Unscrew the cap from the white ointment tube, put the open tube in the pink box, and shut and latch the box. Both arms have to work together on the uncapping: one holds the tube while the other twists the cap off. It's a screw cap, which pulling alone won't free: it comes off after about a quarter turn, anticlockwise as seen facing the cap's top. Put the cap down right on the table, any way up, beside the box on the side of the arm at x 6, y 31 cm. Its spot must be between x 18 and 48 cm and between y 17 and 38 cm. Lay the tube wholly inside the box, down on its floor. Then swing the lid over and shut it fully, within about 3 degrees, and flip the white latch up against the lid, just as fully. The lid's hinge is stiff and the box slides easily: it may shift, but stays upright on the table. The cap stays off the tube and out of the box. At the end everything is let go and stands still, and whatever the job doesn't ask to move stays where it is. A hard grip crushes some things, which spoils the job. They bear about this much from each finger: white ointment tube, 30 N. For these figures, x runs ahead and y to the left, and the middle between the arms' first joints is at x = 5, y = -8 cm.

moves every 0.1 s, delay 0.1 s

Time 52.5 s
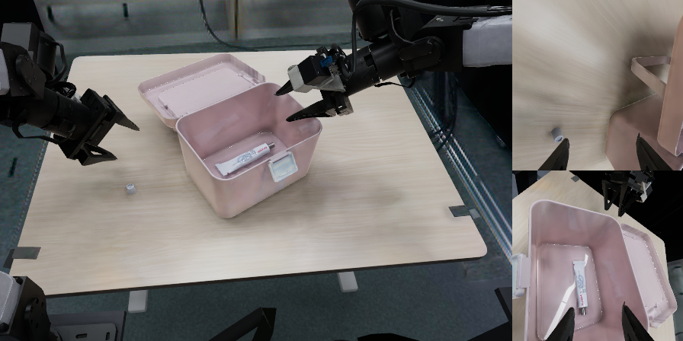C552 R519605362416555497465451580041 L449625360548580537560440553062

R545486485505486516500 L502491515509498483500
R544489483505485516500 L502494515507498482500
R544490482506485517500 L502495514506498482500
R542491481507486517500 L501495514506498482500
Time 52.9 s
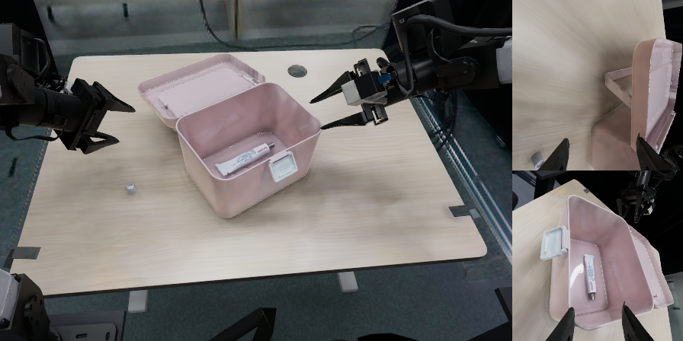C552 R535608359410542489464443574041 L447622369558565550548424543062

R541492478507486517500 L501496514506498481500
R541493476508486518500 L501496514505498480500
R538493477508487518500 L501498512504499480500
R535497474509488517500 L502499510503500480500
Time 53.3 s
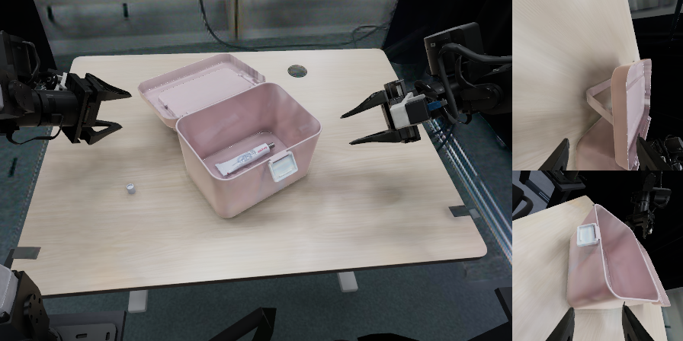C552 R546611355407532482465435567041 L446621376564551558537414535062

R532501472509489517500 L503500508502500480500
R528503472509490516500 L504500505501501481500
R515509473506494510500 L506502503499502480500
R503518473504497505500 L507503502499503479500
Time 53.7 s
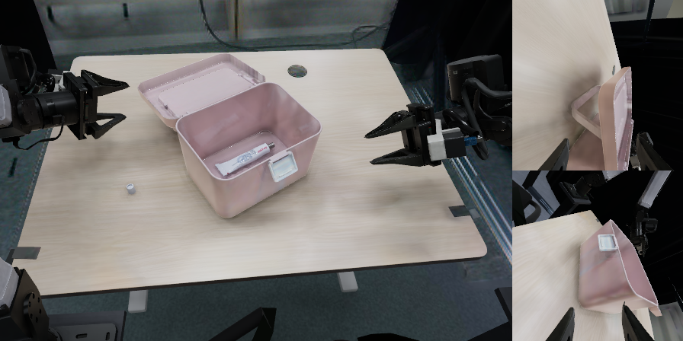C552 R555615348405519477471422556041 L445621382570534563523406525062

R499519479 L506504498497503482500
R486522483493504495500 L508505495494503483500
R474519489493510494500 L509503497497503484500
R472518492491512493500 L509503498497503486500
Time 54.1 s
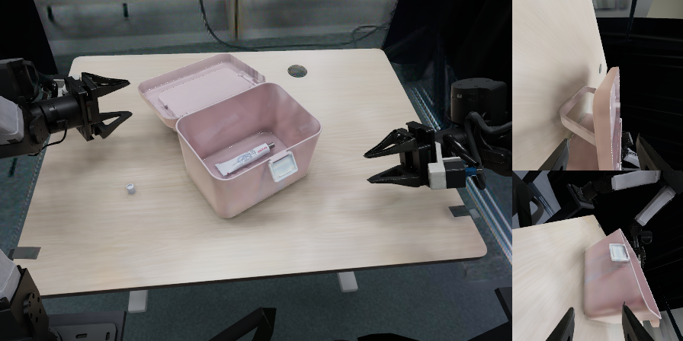C552 R552620342404517477474416548041 L446621385574520564510402519062

R473517496486516492500 L514507499493503487500
R475511502487518494500 L517505501494503489500
R476507503488517495500 L518502503496503491500
R481508504488516495500 L517502504496503492500
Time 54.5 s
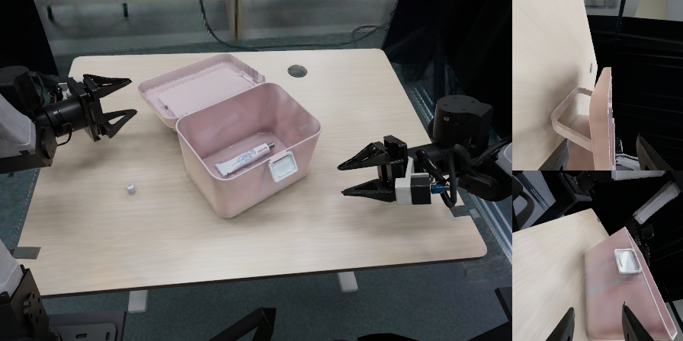C552 R540623338403520487476420555041 L449622386577511563500401517062

R486506506490514496500 L513501505497502494500
R493503507493510498500 L512499507499501495500
R498501508495507499500 L512497509500500495500
R500499506496505500500 L511497510500500495500
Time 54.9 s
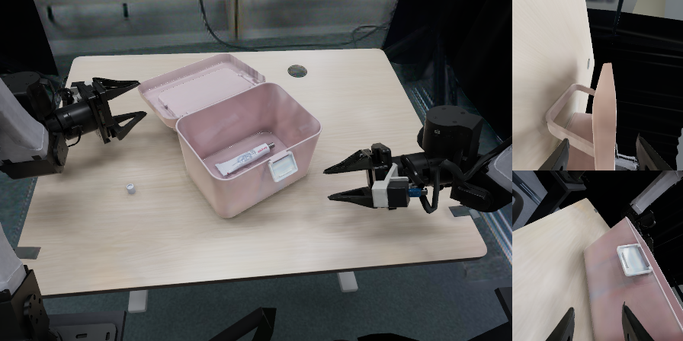C552 R537625338403522493479424562041 L452623387578508562497402517062

R500498504497504500500 L510498511499500495500
R500498503497503500500 L509498511500500496500
R500499502497502500500 L510498510500499496500
L509498509500499497500
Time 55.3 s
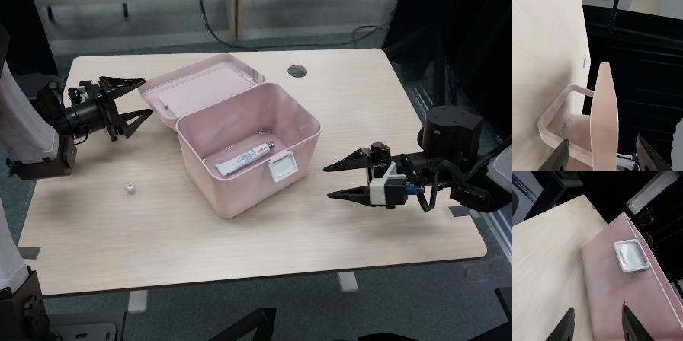C552 R537625339403522496480425563041 L454623388579504561493401516062

L507498508
R500498501 L504496507
R500498501 L503495506
R500498501 L503496505
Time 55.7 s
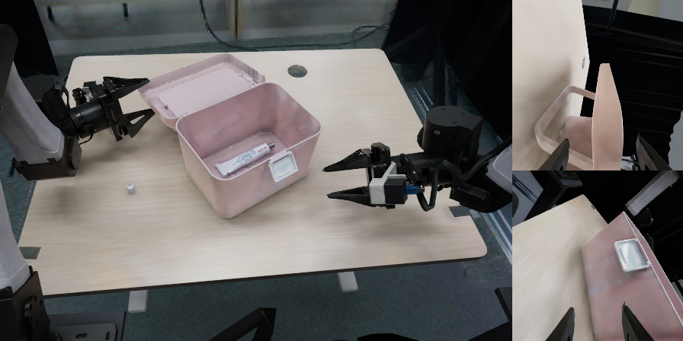C552 R537625339403522496480425564041 L456624389579504561492402517062

R501498501 L503496505
L503496504
L503496504
L503496504
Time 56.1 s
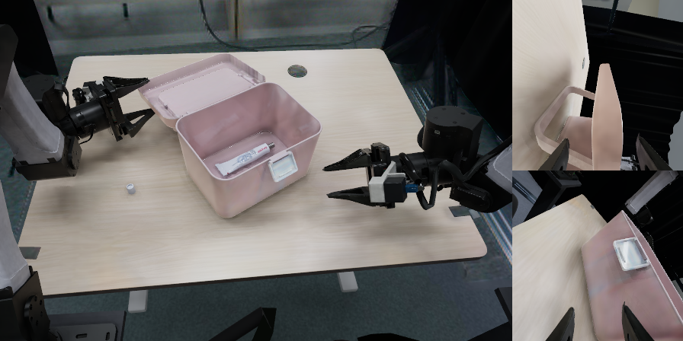C552 R537625339403522496481426565041 L456624389579504562492402517062

L503496504
L503496504
L503497504
L502498503
L501499502
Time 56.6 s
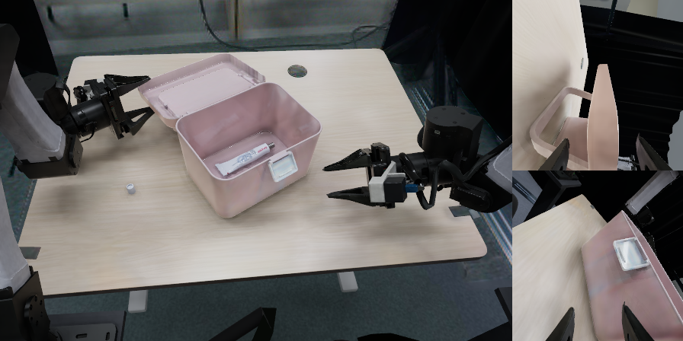C552 R537625339403522496481427565041 L456623390579503562491402516062

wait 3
R500498500
R499498500
R499498500
R500498501
R500498501
R500498501
R499498500
R499498500
hold
R500498501 L500501500500500500494
R500498501 L500501500500500500494
R499498500 L500501500500500500488
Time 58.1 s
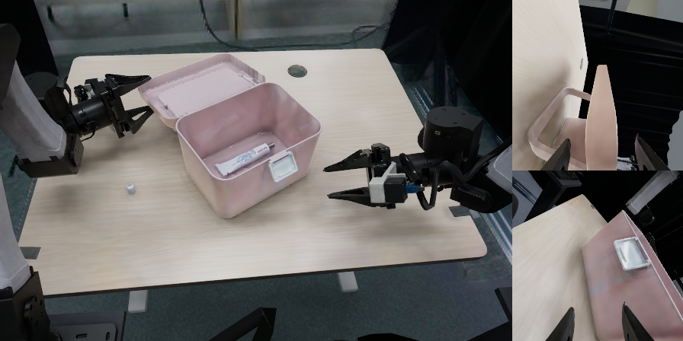C552 R537626339403522496481427565041 L456623391579503562491402516058

R499498500 L500500501500500500488
L500500501500500500488
R500498501 L500501501501500500488
R500498501 L500501500500500500488
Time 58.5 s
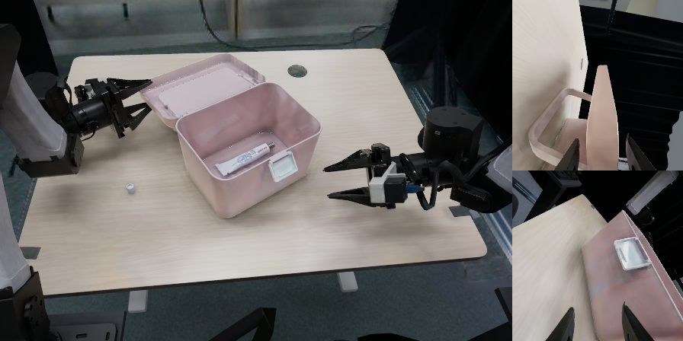C552 R537626339403522496481427565041 L456623391579503562491402516040

R499498500 L500501500500500500488
R499498500 L499490501507500504488
R499498500 L498481503513500509488
R500498501 L497473503519500513488
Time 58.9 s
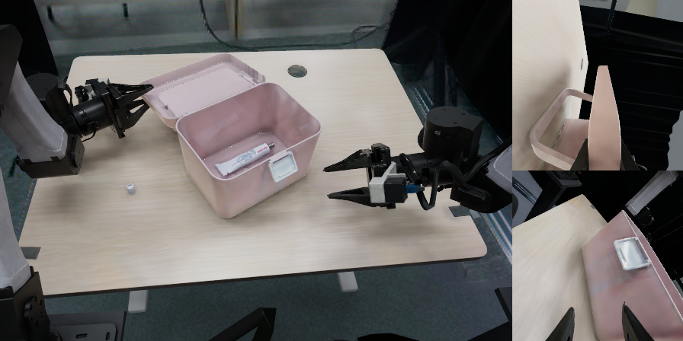C552 R537626339403522496481427565041 L456624391579503562492401515021

R500498501 L497462503525500516490
R500498501 L498457501529500519494
L499455499531501520494
R499498500 L500455497531501520494
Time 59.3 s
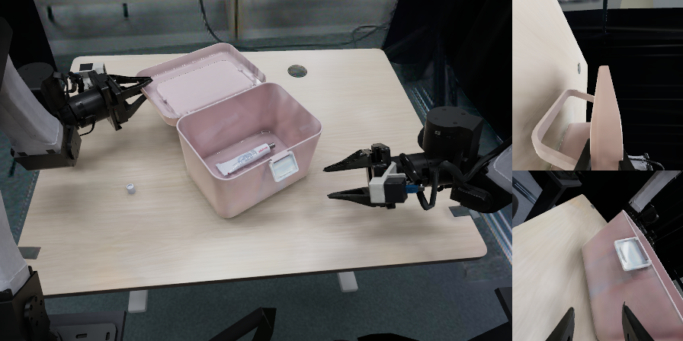C552 R537626339403522496481427565041 L456618392578502562503400500018

R499498500 L502456495531501520504
R499498500 L503457492531500520500
R499498500 L505458489530500520500
L507461486529500519500
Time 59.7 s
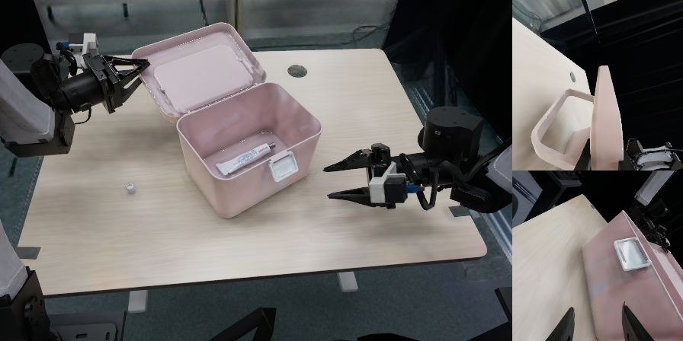C552 R537626339403522496481427565041 L457606391579499562521406472018

R500498501 L508463484529501519500
L510466482528501519500
L511467480528501519500
L512469478528501519500
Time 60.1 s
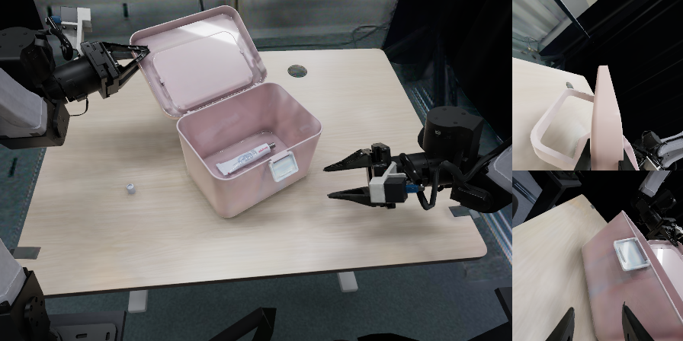C552 R537625339403522496481427565041 L459599389579497561533418453018

L513471477528501519500
L514474475528500519500
L515475474528500519500
L516478473527500519500
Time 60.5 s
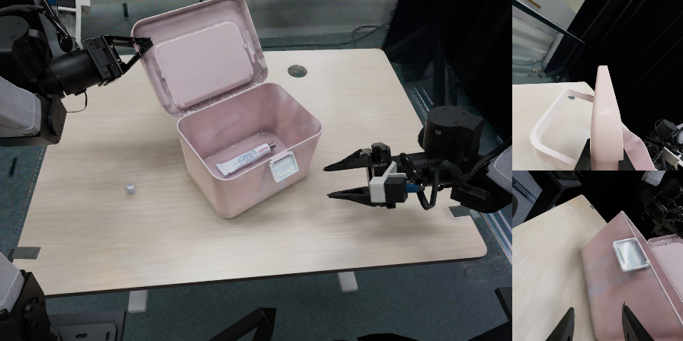C552 R537625339403522496481426565041 L462591384580496560545438436018

L516481473527501519500
L517484472527501519500
L517486472527501519500
L517489471527501519500
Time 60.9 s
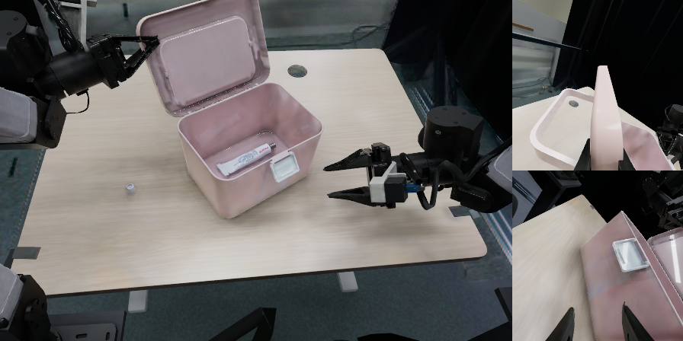C552 R537625339403522496481426565041 L467586377580495559553463424018

L517491470527501519500
L517495470526501519500
L517497469526500519500
L517500469526501519500
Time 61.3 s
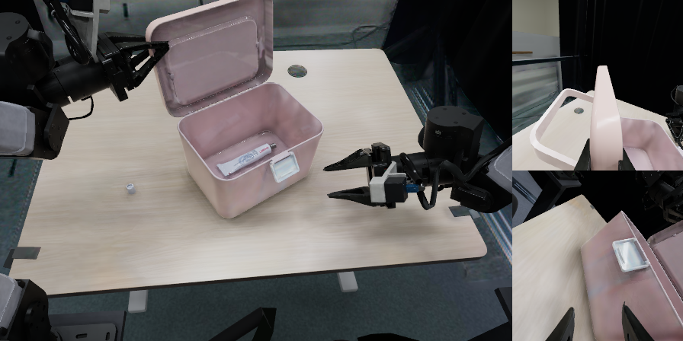C552 R537625339403522496481426565041 L472583370582494557557491418018

L517503470526501518500
L516506470525501518500
L515509471525500518500
L515511471525500518500
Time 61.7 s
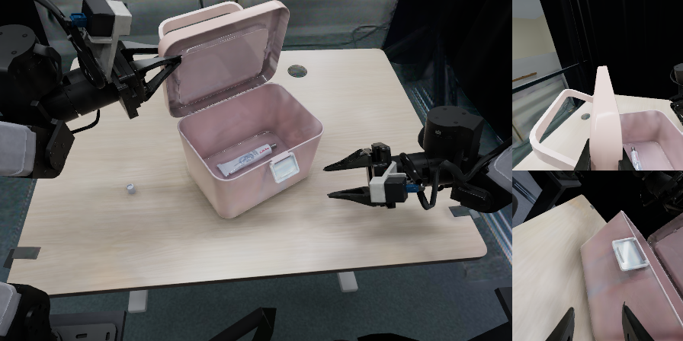C552 R537625339403522496481426565041 L477582362583493555555520419018

L514514472525499518500
L513516474524499518500
L512518475524499518500
L511521476524499518500
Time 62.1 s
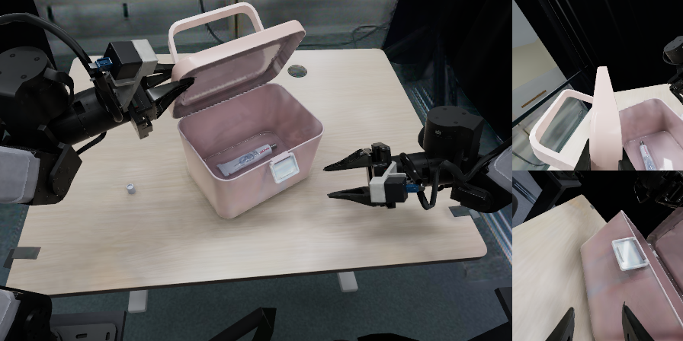C552 R537625339403522496481426565041 L483584354585494553549548427018

L511523476524499518500
L506518483516499513500
L504518486515498512500
L503518487514498511500
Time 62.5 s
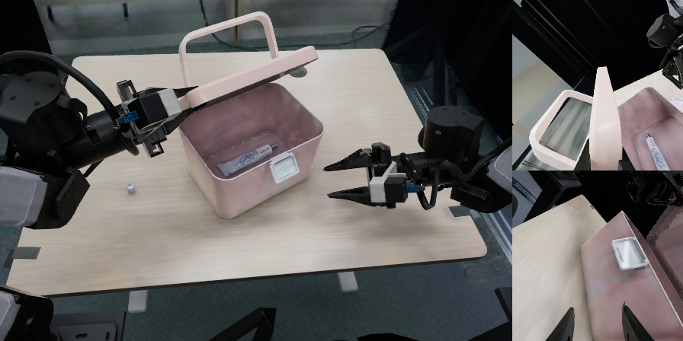C552 R537625339403522496481426565041 L487589349586494551540569439018

L503519487514498512500
L501515491509498509500
L499514493508498508500
L499514493508498507500
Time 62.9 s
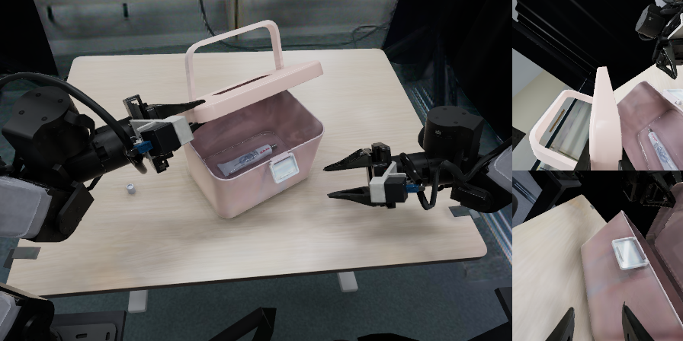C552 R537625339403522496481426565041 L489592346586496550534578448018

L499515493508498507500
L499514493508498508500
L499514494508498507500
L499514494508498507500
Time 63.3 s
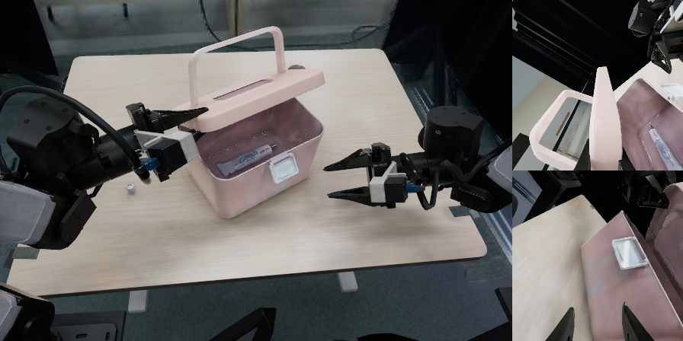C552 R537625339403522496481426565041 L490594344587496549530584454018

L498512495506498506500
L497509497503498504500
L496507497502498503500
L496507498501498503500
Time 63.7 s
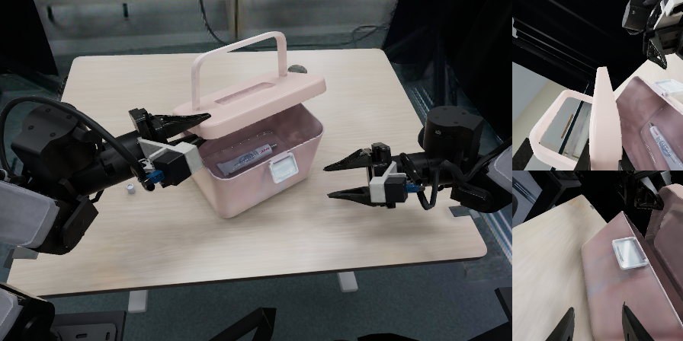C552 R537625339403522496481426565041 L490596343587496549527587459018

L496507498501498502500
L496506498501498502500
L496506498501498502500
L496506498500498502500
L496506498500498502500
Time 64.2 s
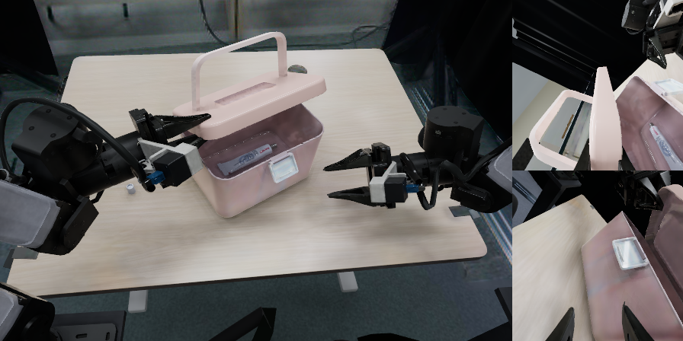C552 R537625339403522496481426565041 L490596343587496549527587459018

L496506498501498502500
L496506498501498502500
L496506498500498502500
L496506498500498502500
L496505498500498502500
L496506498500498502500
L496505498500498502500
L496505498500498502500
L496505498501498502500
L496505498501498502500
L496506498500498502500
L496506498500498502500
L496506498500498502500
L496505498500498502500
L496505498500498502500
L496505498
R500500500500500500495 L496505498500498502514
R500500500500500500495 L496505498500498502513
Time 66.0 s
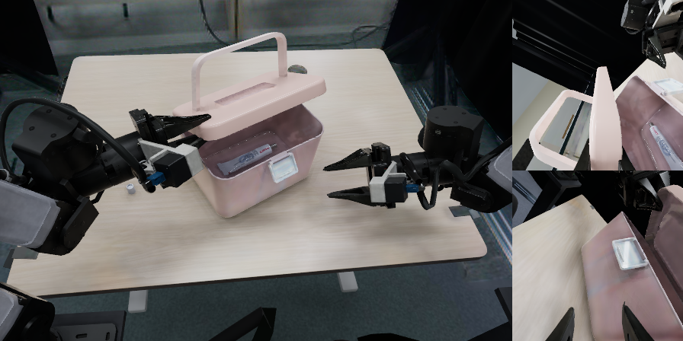C552 R537625339403522496481426565040 L490596343587497549526588459020

R500500500500500500492 L496503497500498501508
R500500500500500500492 L497501497
R500500500500500500492 L497501496
R500500500500500500492 L498501496
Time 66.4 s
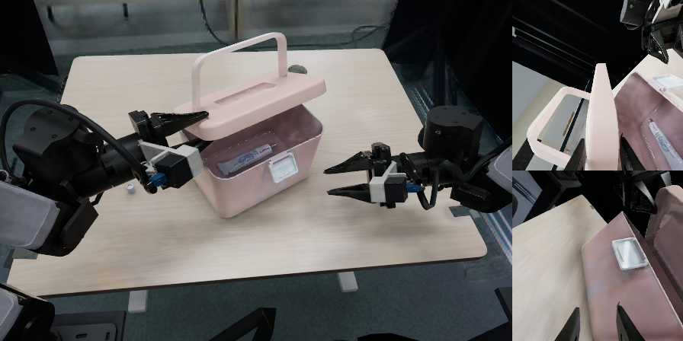C552 R537625339403522496481426565030 L490597344586498551526588460030

R500500500500500500492 L498501496
R500500500500500500492 L498501496
R500500500500500500492 L498501496
R500500500500500500492 L498501495
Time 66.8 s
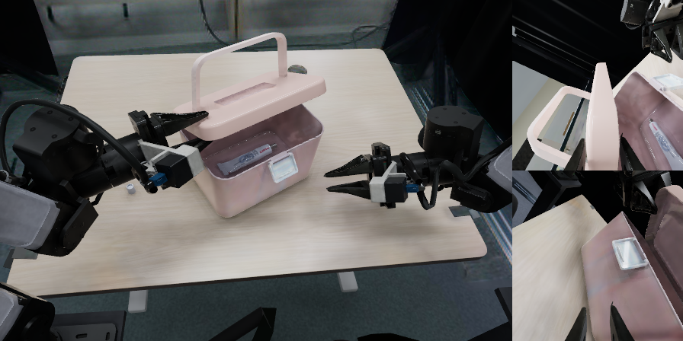C552 R537625339403522496481426565018 L490597344586498551526588460030

R500500500500500500493 L498501496
R500500500500500500494 L499500497
R500500500500500500495 L499500497
R500500500500500500495 L499500497
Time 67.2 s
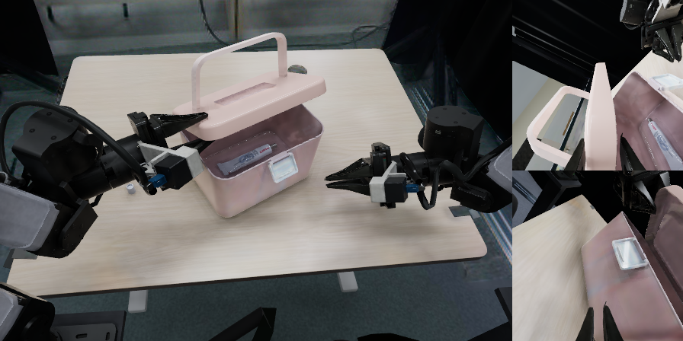C552 R537625339403522496481426565003 L490597343586498551526588460030

L499500497
L499500497
L499500497
L499500498
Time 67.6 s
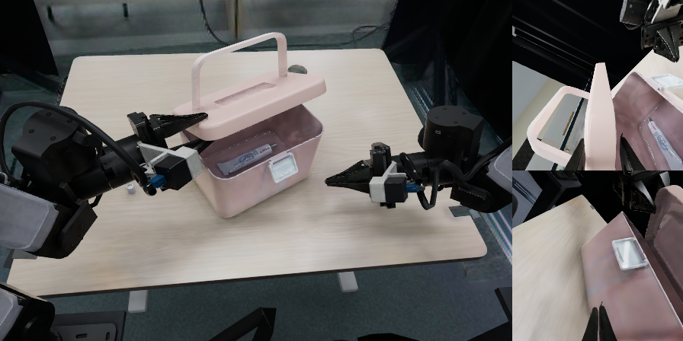C552 R537625339403522496481426565000 L489597343586498551526588460030

L490501493
L481501488
L477498487499499500500
L479495488498499501500
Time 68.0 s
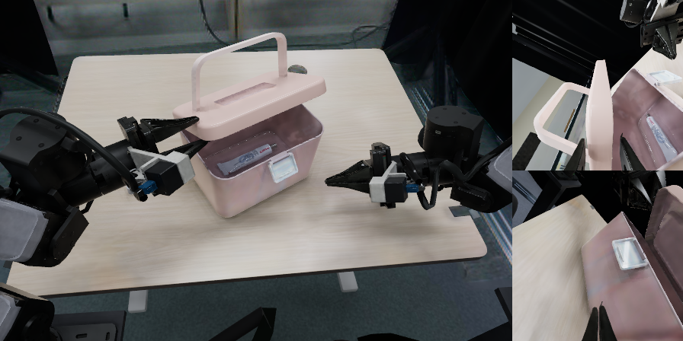C552 R537625339403522496481426565000 L485598341585498553527588460030

R491502498500501500500 L486491494495496501500
R483504496 L491487499494492501500
R478507497500502499500 L493481505493487501500
R478514499498504497500 L493472512493483501500
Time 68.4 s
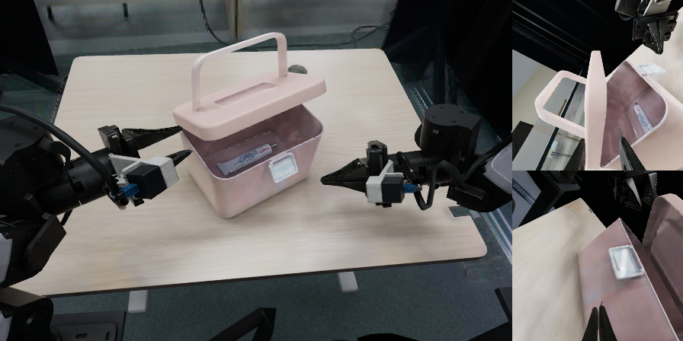C552 R534623338402520495481424562000 L481599337582508557526583451030

R481519501496505496500 L491465517493480501500
R483520502496505496500 L489465519492478501500
R483520503496504496500 L490466520491476500500
R483520503496504496500 L492467520490475500500
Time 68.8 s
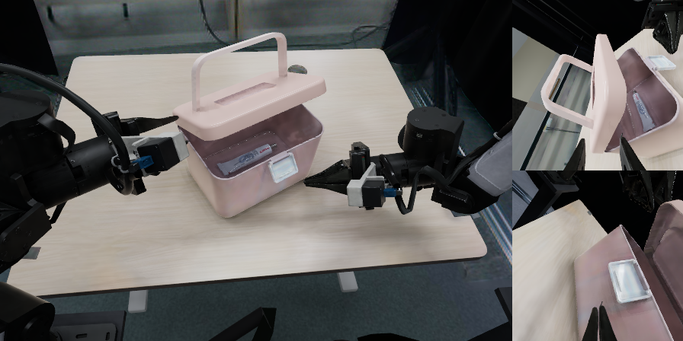C552 R527623337402519495482423561000 L480595339571522567529578444030

R483520502495504496500 L497470522489474500500
R484522501495504496500 L500472523489473499500
R490521501495504496500 L504480523487472499500
R495520502495504496500 L506485521487472499500
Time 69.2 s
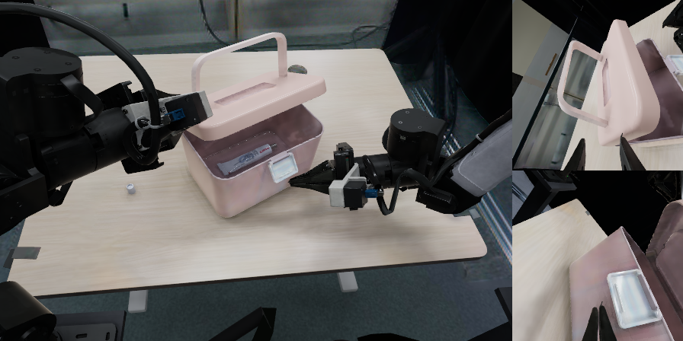C552 R521624337402519496482423561000 L482589342555536576536572440030

R499518502496503496500 L507484520488471499500
R499517502496503496500 L508484519489471498500
R500518501496503496500 L510482519490471497500
R500518501496503496500 L512483518490471496500
